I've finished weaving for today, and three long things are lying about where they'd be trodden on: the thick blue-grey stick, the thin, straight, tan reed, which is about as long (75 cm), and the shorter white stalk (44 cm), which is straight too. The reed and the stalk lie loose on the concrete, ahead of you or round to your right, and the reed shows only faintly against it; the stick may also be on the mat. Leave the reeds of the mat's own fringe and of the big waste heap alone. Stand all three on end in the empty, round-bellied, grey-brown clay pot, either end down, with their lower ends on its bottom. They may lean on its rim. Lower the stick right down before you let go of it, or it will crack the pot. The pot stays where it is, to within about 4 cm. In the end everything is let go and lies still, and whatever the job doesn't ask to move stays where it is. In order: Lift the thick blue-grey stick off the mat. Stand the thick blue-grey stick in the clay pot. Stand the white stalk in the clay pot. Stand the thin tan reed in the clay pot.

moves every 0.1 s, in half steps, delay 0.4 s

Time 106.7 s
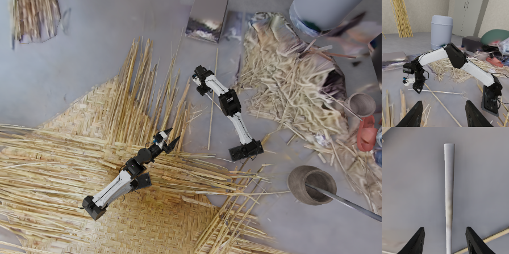C580 R520866379498600497575504566054 L479759290574509567567489427054

R498518514506496500500
R499518512506496500500
R499518512506496500500
R501518511505498497500
R501518511505498497460
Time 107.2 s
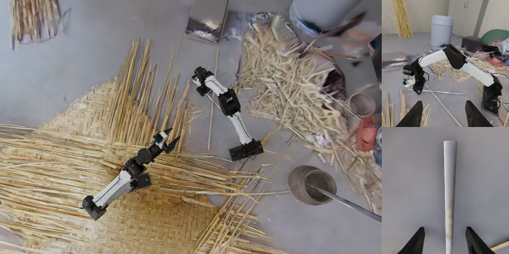C580 R520868379498600497575504567054 L479759290574509567567489427054

R499518510504498499460
R498516506504498499465
R500516500500498500485
R503516497499498498494
R503516497498498499494
R503516497498500499494
R503516497
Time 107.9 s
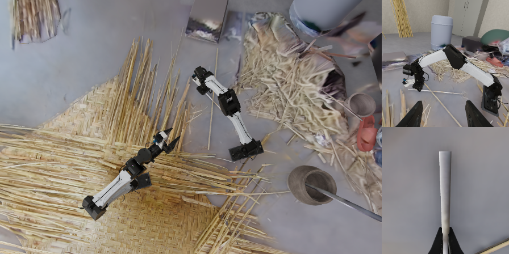C580 R520869381498600500574501567007 L479759290574509567567489427054

R503516497
R503516497
R503514497
R503516497
R503516497
R503516497
R503516497
R503516497
R503516497
R503516497
R503516497
R503514497
R507476498
R509436498
R532396503501508498494
R554356508505512497494
R541360517510512501494
R558346524514516502494
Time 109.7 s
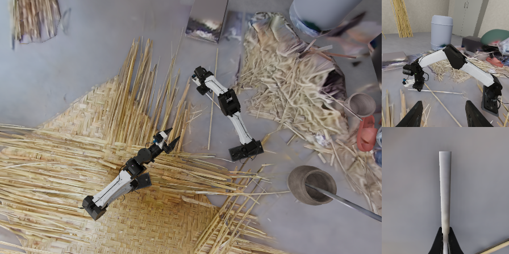C580 R520869381499600500573501568007 L479759290574509567567489427054

R574352518515518500494
R592356504511522497494
R603352503512524495494
R573378506513518497494
R572378501515518498494
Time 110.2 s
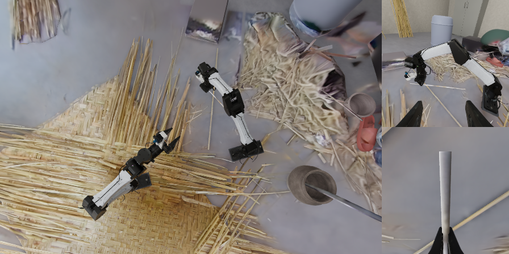C580 R530852381500600500578500563007 L479759290574509567567489427054

R580380495514518495494
R594366489516520496494
R605352494520524495494
R580378495518518497494
R577382490519518497494
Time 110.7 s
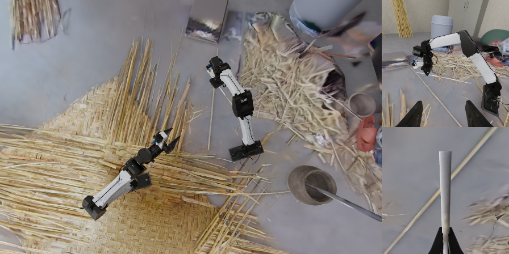C580 R543838382502600504583496556007 L479759290574509567567489427054

R582386481518518497494
R596374474520520495494
R610358478526522495494
R582384481522516496494
R577390476522514494494
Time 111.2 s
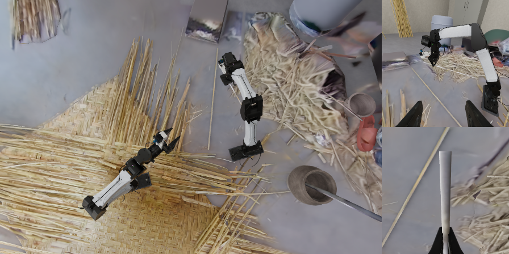C580 R558822381504599510588491546007 L479759290574509567567489427054

R579394470521514493494
R593380463525518492494
R609364459531522492494
R580388466527516493494
R573392462527514491494
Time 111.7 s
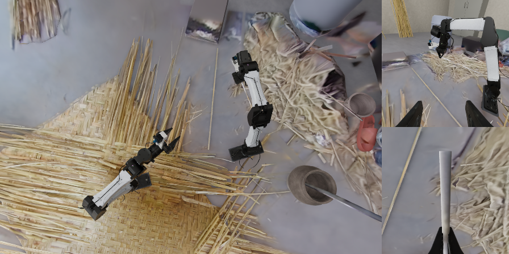C580 R573807379508598519593486535007 L479759290574509567567489427054

R576396459527514491494
R590386450532518490494
R605368444539522488494
R602362439542522484494
R594366439544522483494
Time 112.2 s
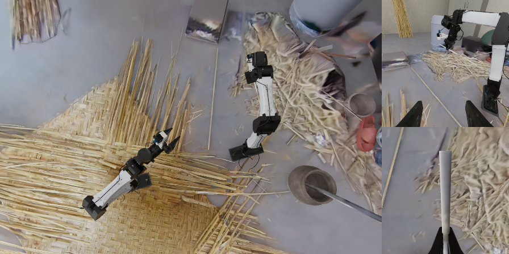C580 R588791375513594531595479523007 L479759290574509567567489427054

R590372437544522483494
R590374437545522481494
R588370435546522477494
R585368432546522475494
R582368429547524473494
